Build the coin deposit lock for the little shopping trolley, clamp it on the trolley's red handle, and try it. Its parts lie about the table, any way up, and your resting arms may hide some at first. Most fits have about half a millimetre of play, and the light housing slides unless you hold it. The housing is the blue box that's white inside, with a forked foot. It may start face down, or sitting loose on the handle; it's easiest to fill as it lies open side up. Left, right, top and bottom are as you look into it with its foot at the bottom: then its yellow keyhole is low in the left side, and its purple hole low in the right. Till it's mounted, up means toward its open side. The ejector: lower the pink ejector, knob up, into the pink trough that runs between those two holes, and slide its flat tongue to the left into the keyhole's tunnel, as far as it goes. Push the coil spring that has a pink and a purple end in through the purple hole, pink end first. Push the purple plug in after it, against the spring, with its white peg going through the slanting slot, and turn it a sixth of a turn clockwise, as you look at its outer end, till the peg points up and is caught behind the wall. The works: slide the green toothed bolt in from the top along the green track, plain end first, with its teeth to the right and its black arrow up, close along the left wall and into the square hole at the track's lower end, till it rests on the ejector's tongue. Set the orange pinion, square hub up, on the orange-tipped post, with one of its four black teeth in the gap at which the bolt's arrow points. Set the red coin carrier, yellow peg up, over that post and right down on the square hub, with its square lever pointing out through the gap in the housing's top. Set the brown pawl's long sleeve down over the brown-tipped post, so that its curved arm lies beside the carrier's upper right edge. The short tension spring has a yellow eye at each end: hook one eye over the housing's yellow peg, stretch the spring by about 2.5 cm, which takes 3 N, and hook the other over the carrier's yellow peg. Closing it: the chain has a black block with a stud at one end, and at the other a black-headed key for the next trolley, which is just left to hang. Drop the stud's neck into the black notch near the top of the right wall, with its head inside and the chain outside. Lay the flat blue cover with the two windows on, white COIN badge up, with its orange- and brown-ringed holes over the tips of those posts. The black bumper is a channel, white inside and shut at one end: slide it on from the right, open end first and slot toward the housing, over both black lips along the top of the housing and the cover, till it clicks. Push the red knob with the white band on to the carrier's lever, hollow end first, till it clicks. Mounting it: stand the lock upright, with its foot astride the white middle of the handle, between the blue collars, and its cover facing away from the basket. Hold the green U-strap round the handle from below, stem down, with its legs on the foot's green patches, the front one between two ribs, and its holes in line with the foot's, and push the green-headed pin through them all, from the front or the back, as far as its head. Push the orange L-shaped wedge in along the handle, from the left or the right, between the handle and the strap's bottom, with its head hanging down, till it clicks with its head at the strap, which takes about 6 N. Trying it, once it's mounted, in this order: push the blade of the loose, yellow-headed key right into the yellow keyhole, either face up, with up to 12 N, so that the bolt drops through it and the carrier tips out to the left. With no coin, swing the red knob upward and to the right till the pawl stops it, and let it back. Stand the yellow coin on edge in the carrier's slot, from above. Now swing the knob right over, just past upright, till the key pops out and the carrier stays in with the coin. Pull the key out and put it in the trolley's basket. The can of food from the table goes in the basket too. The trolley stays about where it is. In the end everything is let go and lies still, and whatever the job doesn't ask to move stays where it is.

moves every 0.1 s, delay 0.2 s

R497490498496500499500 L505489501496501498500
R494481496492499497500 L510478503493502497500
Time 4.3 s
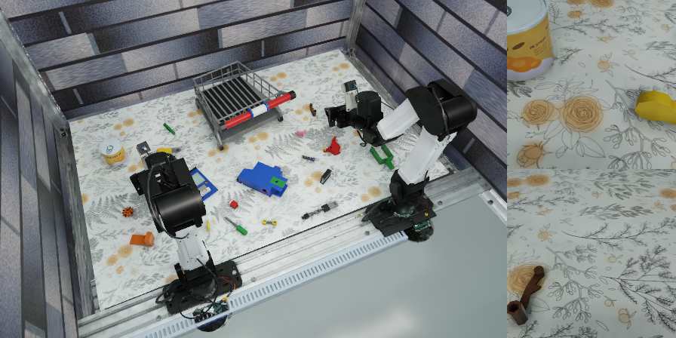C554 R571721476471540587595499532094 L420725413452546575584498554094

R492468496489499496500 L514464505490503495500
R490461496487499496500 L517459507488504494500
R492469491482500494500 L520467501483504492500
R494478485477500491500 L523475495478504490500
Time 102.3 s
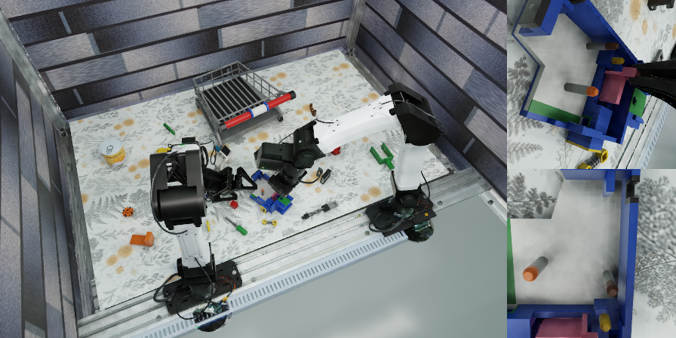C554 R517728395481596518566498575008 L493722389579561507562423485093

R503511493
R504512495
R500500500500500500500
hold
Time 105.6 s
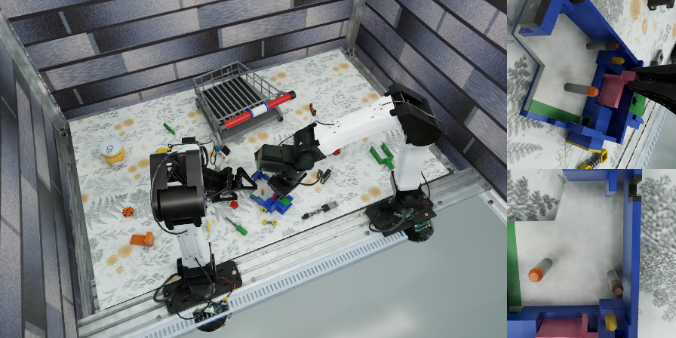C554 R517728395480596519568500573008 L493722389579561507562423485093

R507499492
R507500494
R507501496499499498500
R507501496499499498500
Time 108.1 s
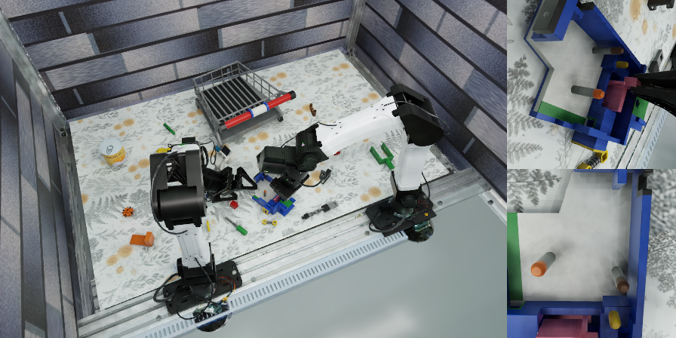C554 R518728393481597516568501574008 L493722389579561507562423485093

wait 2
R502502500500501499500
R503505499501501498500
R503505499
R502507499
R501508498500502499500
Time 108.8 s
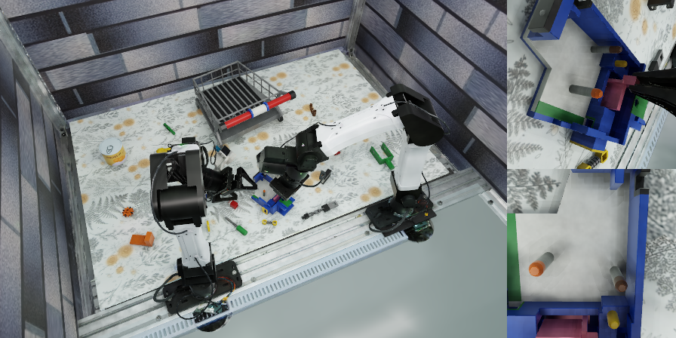C554 R518729393481597518567500574008 L493722389579561507562423485093

R502510498
R502512498
R501508498
R500500500500500500500
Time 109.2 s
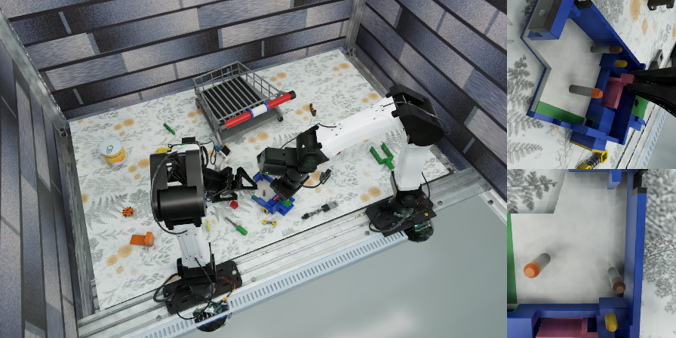C554 R519729393480596518568500574008 L493722389579561507562423485093

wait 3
R499501497
R499502495498500499500
R498502494
R497502493498502499500
R498501496
R498500498499501500500
R498500498
R498500498
R498500498
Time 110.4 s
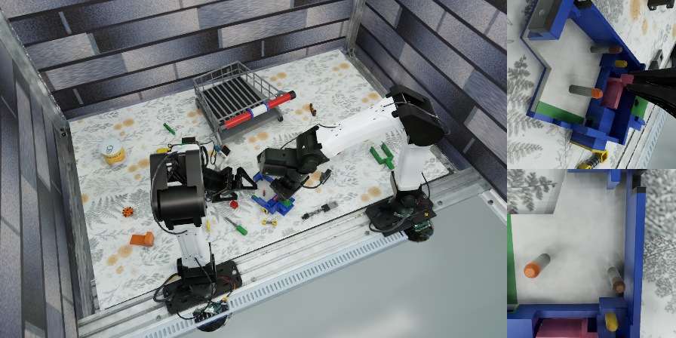C554 R518729393480596519568500573008 L493722389579561507562423485093

R498500498
R498500498
R498500498
R499500498
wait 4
R500501499499500500505
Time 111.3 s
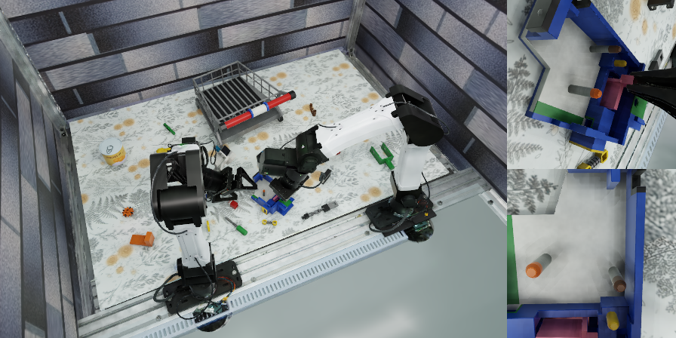C554 R518729393480596519569500573008 L493722389579561507562423485093

R500501499499500500505
hold
hold
hold
hold
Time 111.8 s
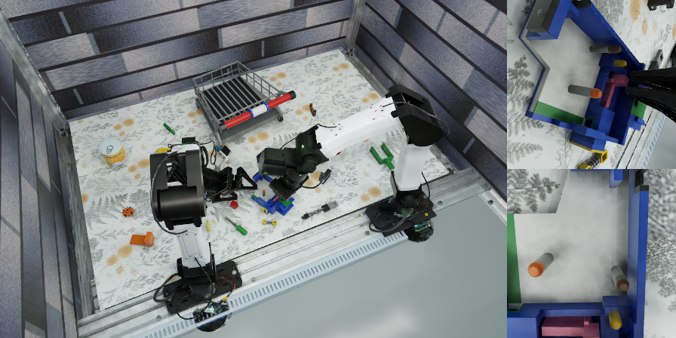C554 R518729393480596518569500573011 L493722389579561507562423485093

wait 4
R505501499496499493500
R509501497491498487500
R509501497488497484500
R511500500488497483500
R511500501489497485500
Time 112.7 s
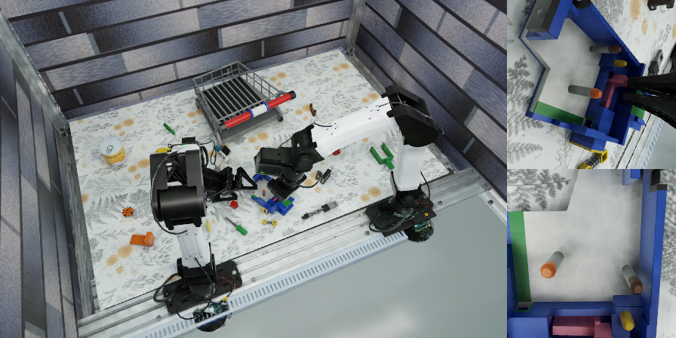C554 R517729392486598512568501573011 L493722389579561507562423485093

R509500500490497487500
R509500500493497489500
R508502500496498492500
R507504501498498495500
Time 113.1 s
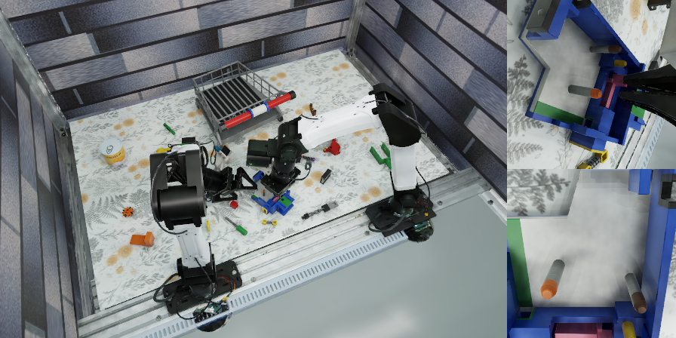C554 R515729393495600502568501573011 L493722389579561507562423485093

R507504501499498497500
R507504501499499497500
R507504501500499497500
R507504501500499497500
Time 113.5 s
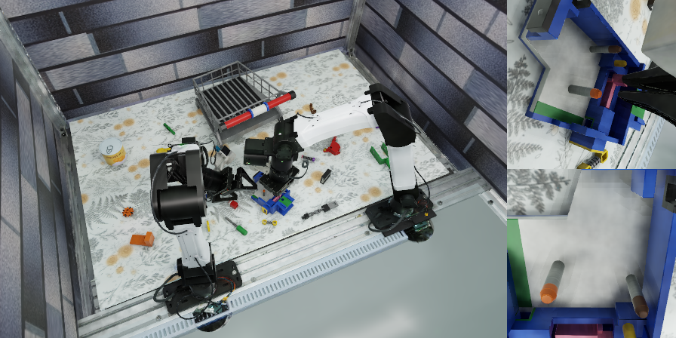C554 R515729393497600501568501573011 L493722389579561507562423485093

R507504501500499497500
R507504501499499497500
R507504501499499497500
R507503501500499497500
R506503500
R506503500
R506503500
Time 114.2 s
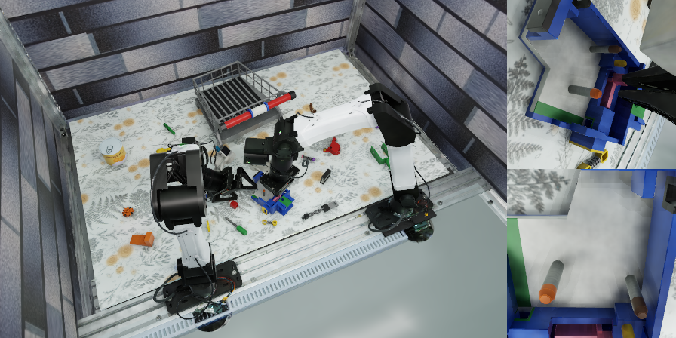C554 R516729393497600501567502574011 L493722389579561507562423485093

R506503500
R506503500
R508501501500500497505
R509499501500500496505
R509497503501500496500
R509496504501500496500
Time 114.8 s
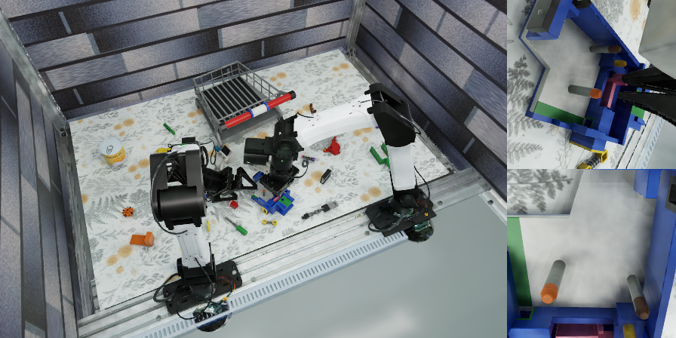C554 R515729392497600500567503574015 L493722389579561507562423485093

R509496504501500496500
R509496504501500497500
R507496504501501497500
R506496504
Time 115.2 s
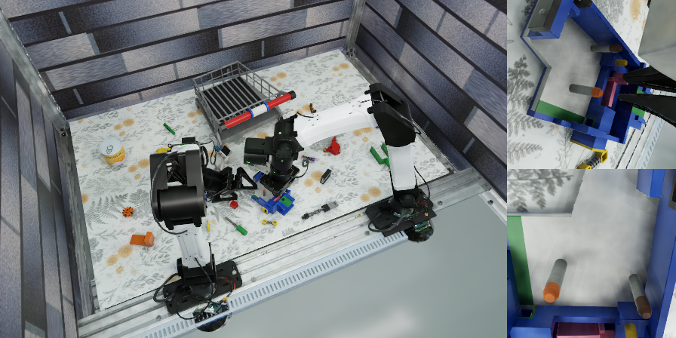C554 R516729393498600500567502575016 L493722389579561507562423485093

R503496503
R498496503
R494496502501500503500
R493496502501500503500
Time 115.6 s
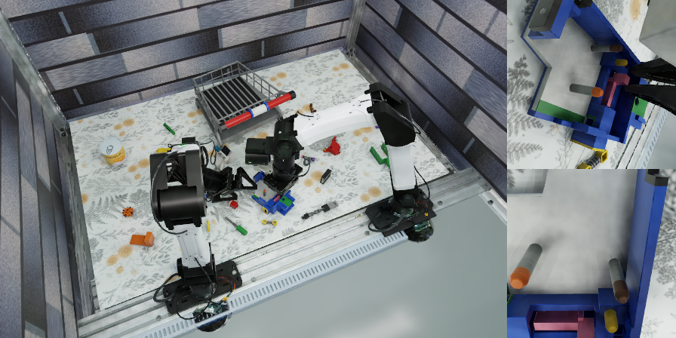C554 R520729393503600500567498574016 L493722389579561507562423485093

R493496501501500503500
R493496501501500503500
R493496501500500503500
R493496500500500503500
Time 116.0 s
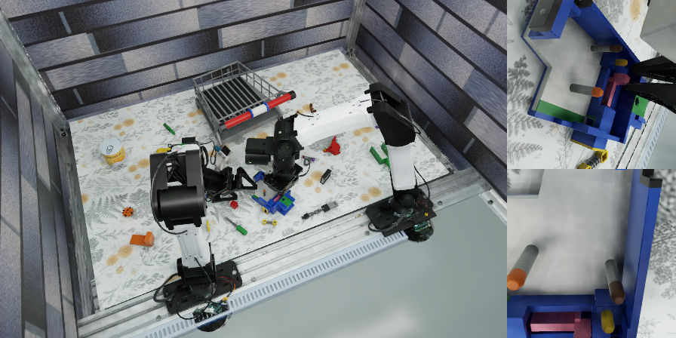C554 R520729394503600500567498574016 L493722389579561507562423485093

R494496500500500503500
R496497500
R498498500
R499498500
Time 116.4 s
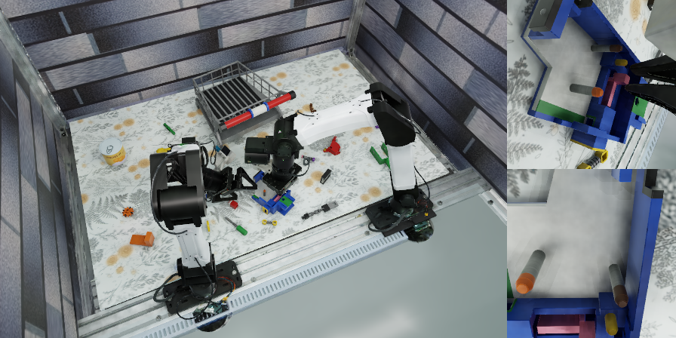C554 R518729394501600501567499574016 L493722389579561507562423485093

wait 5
R501503497499500500500
R503507495497500499500
R503508495497500500500
R504510495497499500500
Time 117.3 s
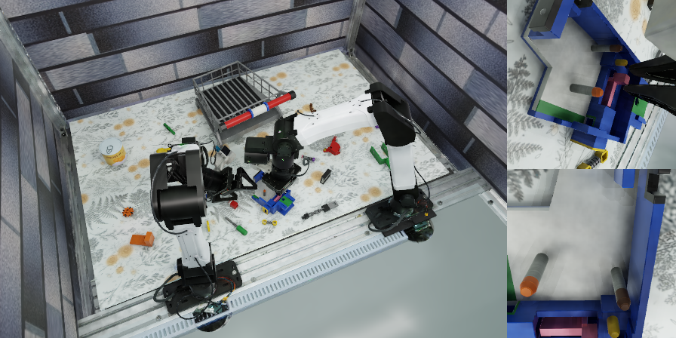C554 R518729394500600501567499574016 L493722389579561507562423485093

R506512495497499498500
R507513496497499497500
R507511496497499497500
R506505499499499498500
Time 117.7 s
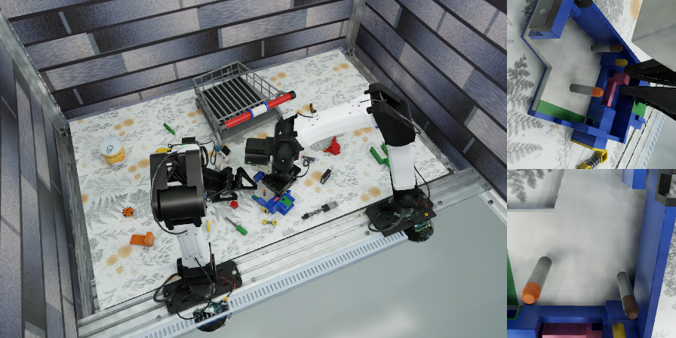C554 R518730393500600500567500574016 L493722389579561507562423485093

R504500501501500499500
R504500501
R503500501
R503500501
R502500501
R502500501
R502500501
R502500501
R502500501
R502500501
R502500501
R502501500
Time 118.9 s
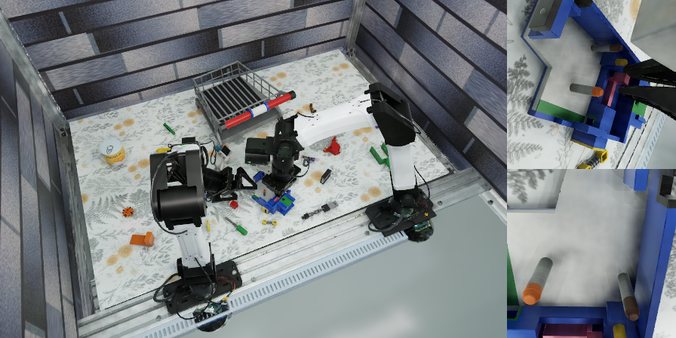C554 R518730393499600500567501575016 L493722389579561507562423485093

R502501500
R502501500
R502501500
R502501500
R502501500
R502501500
R502501500
R502501500
R502501500
R502501500
R502501499
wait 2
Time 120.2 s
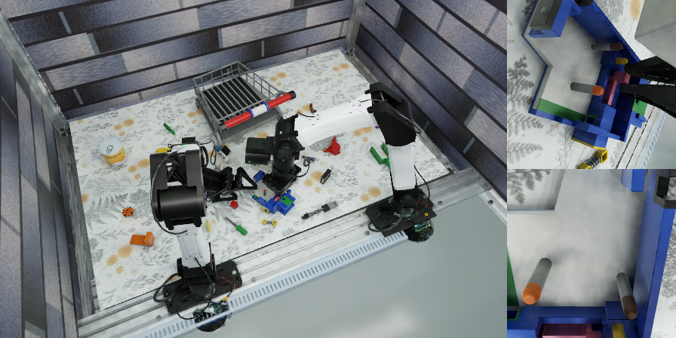C554 R518730394499600500567500575016 L493722389579561507562423485093

hold
hold
R498499499
R498499499
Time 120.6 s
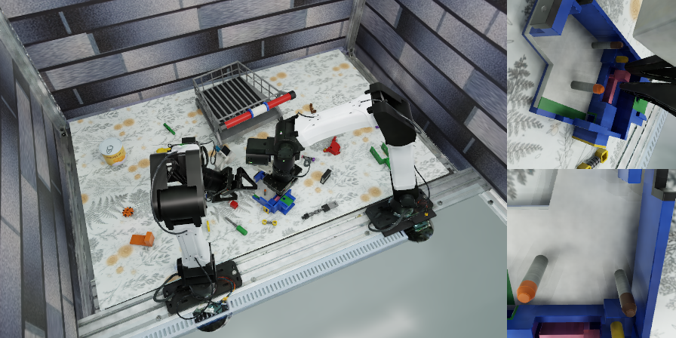C554 R519730394500600501567499575016 L493722389579561507562423485093

R498499499499500501490
R498499499499500501490
R498500499
R498500499
